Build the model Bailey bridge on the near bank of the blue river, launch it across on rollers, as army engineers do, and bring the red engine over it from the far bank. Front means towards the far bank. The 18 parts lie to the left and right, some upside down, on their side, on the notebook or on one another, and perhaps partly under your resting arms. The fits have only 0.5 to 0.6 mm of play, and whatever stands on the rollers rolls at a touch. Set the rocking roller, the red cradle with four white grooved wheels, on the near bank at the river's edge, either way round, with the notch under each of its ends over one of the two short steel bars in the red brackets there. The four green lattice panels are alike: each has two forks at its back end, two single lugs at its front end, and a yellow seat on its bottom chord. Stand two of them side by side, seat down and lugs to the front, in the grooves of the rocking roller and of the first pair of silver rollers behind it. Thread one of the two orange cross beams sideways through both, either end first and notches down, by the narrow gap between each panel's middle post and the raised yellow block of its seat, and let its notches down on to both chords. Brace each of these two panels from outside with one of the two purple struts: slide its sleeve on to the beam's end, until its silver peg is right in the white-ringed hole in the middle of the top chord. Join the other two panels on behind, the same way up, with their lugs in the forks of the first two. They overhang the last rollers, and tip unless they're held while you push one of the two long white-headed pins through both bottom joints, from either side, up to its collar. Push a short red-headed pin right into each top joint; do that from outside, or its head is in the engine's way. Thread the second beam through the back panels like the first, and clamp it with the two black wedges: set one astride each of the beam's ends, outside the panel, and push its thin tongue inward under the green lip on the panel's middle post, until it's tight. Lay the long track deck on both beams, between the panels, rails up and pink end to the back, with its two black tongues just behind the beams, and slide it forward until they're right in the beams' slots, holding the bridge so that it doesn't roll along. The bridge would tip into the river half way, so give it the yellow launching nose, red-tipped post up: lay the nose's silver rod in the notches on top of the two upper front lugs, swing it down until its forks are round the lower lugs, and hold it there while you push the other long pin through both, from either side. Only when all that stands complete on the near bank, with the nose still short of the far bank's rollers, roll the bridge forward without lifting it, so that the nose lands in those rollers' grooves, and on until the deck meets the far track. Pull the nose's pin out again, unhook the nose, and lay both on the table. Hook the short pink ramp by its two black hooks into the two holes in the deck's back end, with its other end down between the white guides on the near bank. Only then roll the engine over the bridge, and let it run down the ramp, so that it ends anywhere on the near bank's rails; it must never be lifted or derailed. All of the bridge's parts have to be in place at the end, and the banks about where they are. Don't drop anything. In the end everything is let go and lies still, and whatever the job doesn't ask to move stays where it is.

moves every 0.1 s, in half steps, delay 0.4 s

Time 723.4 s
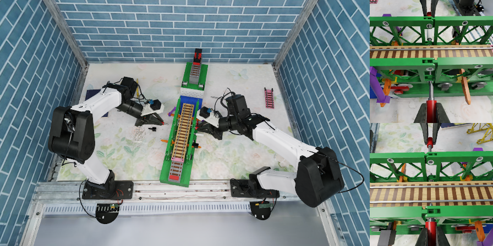C560 R519684347419557514518501598011 L482686353582555484481499402011

L504486502
L504490502
L501496502
hold
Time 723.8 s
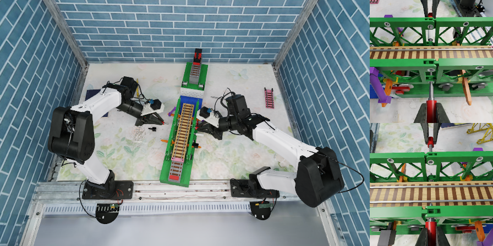C560 R519684347419557514518501598011 L482685354582555484481500402011

hold
hold
L504500502500500503490
L508500501
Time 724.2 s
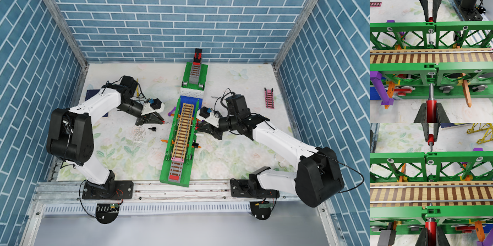C560 R519684347419557514518501598011 L482684354582555485482501402011

L511500501501500504490
L511500501
L508500501
L507500502
hold
L498506501
L496508501
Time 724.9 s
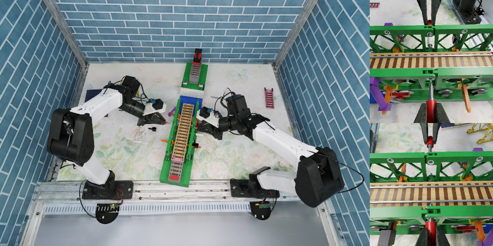C560 R519684347419557514518501598011 L484683353582555484481500402011

L496508501
L496508501
L496508501
L497506500
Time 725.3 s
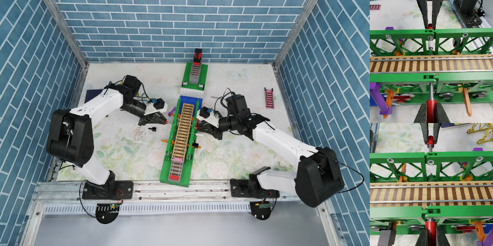C560 R519684347419557514518501598011 L486683353582554485481501402011

hold
hold
hold
hold
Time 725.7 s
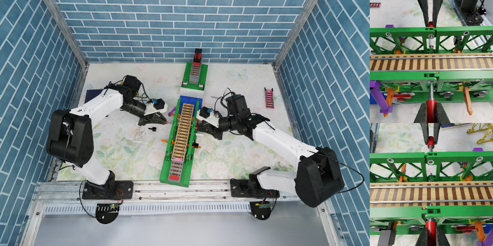C560 R519684347419557514518501598011 L485683353582556485482501402011

L503498500
hold
L504498502
L504500502
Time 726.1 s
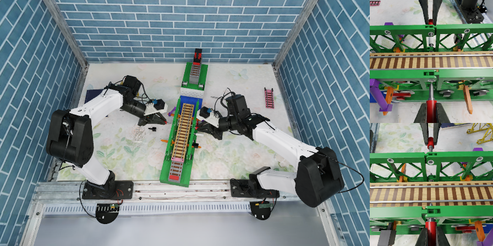C560 R519684347419557514518501598011 L485684353581557485482501402011

L507500502
L507500502
L508500501
L506500500
L507500499
L506500500
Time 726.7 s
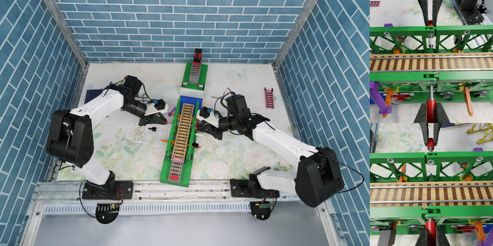C560 R519684347419557514518501598011 L486684353581556485481501402011

L506500500
L506500500
L507500499
L507500499
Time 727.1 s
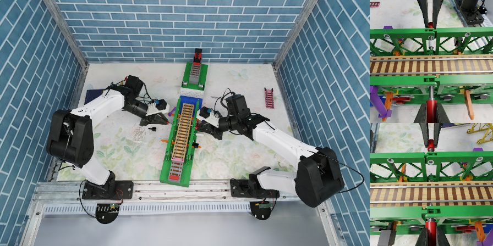C560 R519684347419557514518501598011 L487684353581556485481501402011

L506500500
L503500500
hold
hold
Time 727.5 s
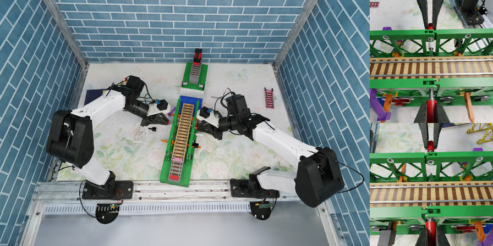C560 R519684347419557514518501598011 L488684353581557485481501402011

hold
hold
R499502498499500498490 L503500500
R499504498497500497490
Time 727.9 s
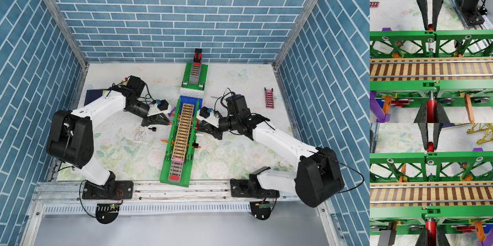C560 R519684347419557514518501598011 L488684352581557485482501402011

R496504498 L506500500
R497504500498500494490 L506500500
R496502501498500494490 L507500502
R494500502 L508500501
R494502502 L508500501
R495502504 L508500501
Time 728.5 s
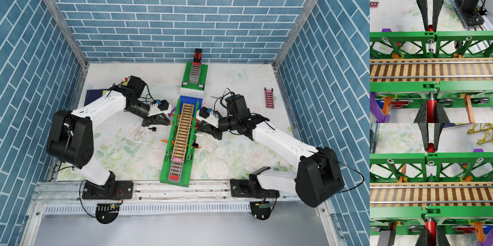C560 R518684347419557514518500598011 L489684352581557485482500402011

R497502503 L507500502
R497502503 L507498502
R497502503 L507498502
R497502503 L506498500
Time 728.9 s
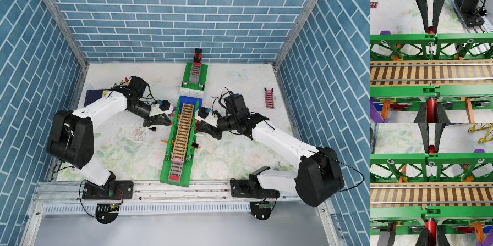C560 R518684347420559514518500598011 L490684352581557485481500402011

R497502503 L506498500
R497502503 L506500500
L506500500
L506500500
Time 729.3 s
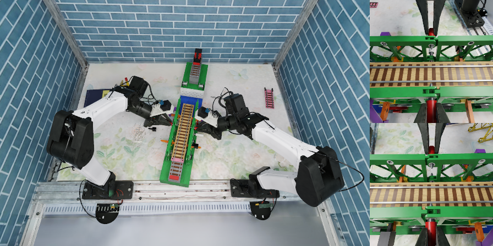C560 R518684347421559514518500598011 L491684352581557485482500402011

L506498500
L504498502
L503498500
L503498500
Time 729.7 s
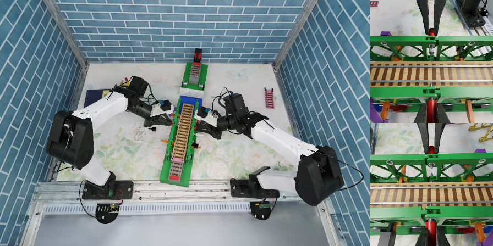C560 R518684347421559514518501598011 L491684352581557485482500402011

L503498500
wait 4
R501500502 L500498500
R506502500 L497498500
R507500502 L494498502
R508500503 L494498505
R508500503 L495498504
R506500500 L495498504
R506500500 L495498504
R506500500 L495498504
R504500499503500500520 L495498504499498498520
R503500500503500500520 L495498504497498500520
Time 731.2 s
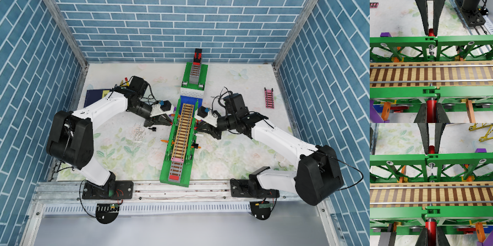C560 R518684347421559513518502598011 L491684352581557485481501402011

R503500500502500499516 L495498504497498500516
R505504496 L495500504
R506506495 L496502501
R506506495 L496504501
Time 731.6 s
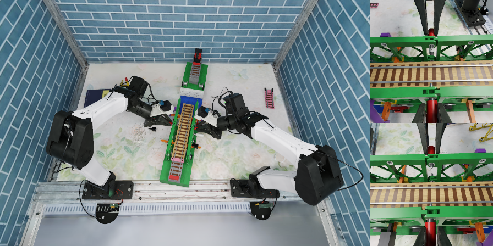C560 R518684347420559514518501598022 L491684352581557485481502402022

R506506495 L496504501
R506506495 L497504500
R505504496
R503502497
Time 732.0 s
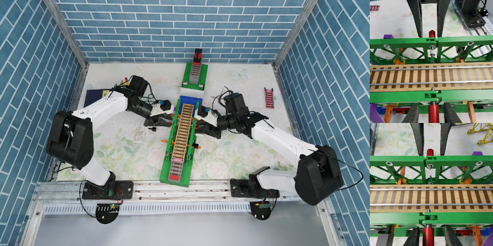C560 R517683348420558514517500599030 L491683352581556485481502402030

R502500496 L497500497
R503500495500498500500 L496500495
R510496494499498498500 L488494495498500501500
R518494490 L481490493496500501500
